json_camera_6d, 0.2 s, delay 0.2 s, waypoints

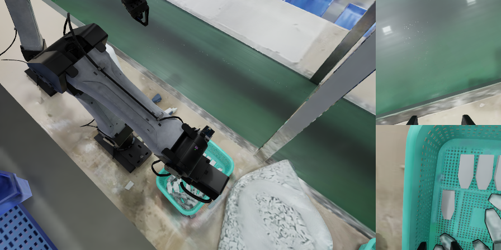R -12 113 591, 1 21 98, 76 63 -14, 23. L -166 -386 727, 19 31 93, 52 77 -37, 41. Camera 645, 0 -45 -89
{"right": {"position": [-0.012, 0.113, 0.591], "rotation": [0.648, -0.746, 0.152, 0.762, 0.633, -0.141], "gripper": 0.023}, "left": {"position": [-0.166, -0.386, 0.727], "rotation": [0.832, -0.554, 0.013, 0.519, 0.771, -0.370], "gripper": 0.041}}

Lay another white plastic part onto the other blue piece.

{"right": {"position": [-0.010, 0.133, 0.628], "rotation": [0.649, -0.745, 0.152, 0.760, 0.629, -0.163], "gripper": 0.023}, "left": {"position": [-0.166, -0.386, 0.727], "rotation": [0.832, -0.555, 0.021, 0.522, 0.769, -0.369], "gripper": 0.042}}
